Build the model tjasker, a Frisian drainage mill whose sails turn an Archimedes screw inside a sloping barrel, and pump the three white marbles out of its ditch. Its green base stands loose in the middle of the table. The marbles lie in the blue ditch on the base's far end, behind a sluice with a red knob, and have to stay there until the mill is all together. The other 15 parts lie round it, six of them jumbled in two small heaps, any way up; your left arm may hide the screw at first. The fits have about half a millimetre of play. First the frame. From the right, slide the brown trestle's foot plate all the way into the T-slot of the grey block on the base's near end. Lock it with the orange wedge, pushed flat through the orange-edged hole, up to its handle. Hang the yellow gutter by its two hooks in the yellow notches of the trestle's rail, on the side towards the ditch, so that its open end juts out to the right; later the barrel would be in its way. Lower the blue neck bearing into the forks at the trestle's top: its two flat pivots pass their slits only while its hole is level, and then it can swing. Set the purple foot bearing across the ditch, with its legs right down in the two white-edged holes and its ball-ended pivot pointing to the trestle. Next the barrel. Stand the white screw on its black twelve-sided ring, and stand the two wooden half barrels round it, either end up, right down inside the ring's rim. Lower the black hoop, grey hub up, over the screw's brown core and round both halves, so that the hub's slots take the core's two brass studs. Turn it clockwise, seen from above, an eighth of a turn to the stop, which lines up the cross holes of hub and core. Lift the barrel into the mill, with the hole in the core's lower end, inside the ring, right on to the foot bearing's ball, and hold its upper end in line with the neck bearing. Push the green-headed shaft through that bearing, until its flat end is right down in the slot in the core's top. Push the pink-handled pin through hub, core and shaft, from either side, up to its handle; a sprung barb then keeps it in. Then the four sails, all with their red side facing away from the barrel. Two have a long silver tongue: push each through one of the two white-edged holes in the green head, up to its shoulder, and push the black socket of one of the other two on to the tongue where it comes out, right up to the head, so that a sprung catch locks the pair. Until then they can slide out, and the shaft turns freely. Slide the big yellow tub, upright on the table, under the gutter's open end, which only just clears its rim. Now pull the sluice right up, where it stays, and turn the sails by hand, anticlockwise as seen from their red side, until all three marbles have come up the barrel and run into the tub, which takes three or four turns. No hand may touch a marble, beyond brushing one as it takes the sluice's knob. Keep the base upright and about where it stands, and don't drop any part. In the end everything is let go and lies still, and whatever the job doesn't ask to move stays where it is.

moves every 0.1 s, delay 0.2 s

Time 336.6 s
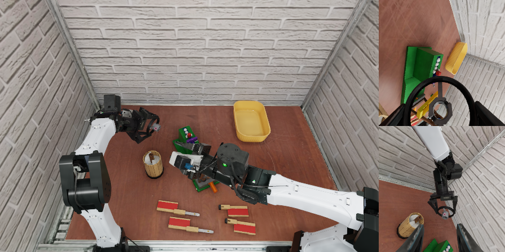C551 R492640340417511555535435567045 L466677393571556544534419548080

R499475522487510531500 L506436481489490477490
R493484524486509530500 L506436480488491477490
R492485525485508530500 L506437478488492477490
R494479525486507532500 L505437477487492477490
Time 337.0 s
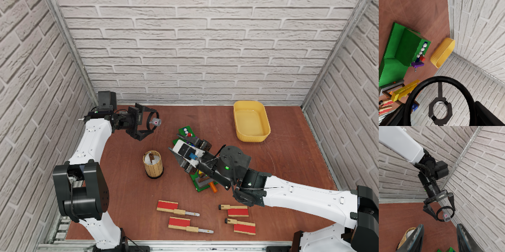C551 R491636344421500562554452569045 L468665389575548545512423562080

R496473525487507534500 L505441476488494479490
R498472525487507534500 L505445476489495480490
R499476525488506534500 L504453480492497484490
R499479524488506534500 L504461482495498488490
